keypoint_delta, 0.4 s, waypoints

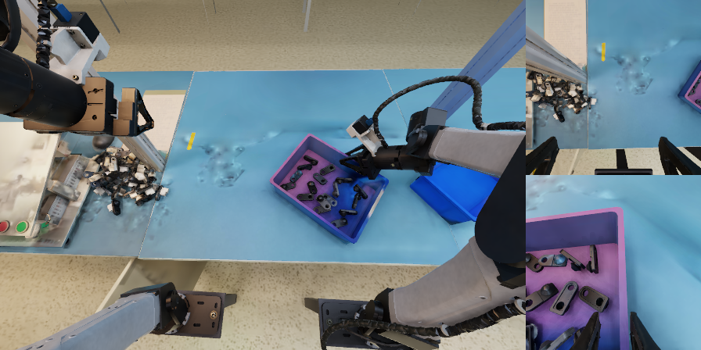R 220 505 323, -62 66 42, 64 11 76, 29. L -237 246 234, 2 88 48, 100 1 -6, 93. Camera 566, -3 88 48, 100 3 0

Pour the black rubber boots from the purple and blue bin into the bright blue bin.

R501511506513504515491499488
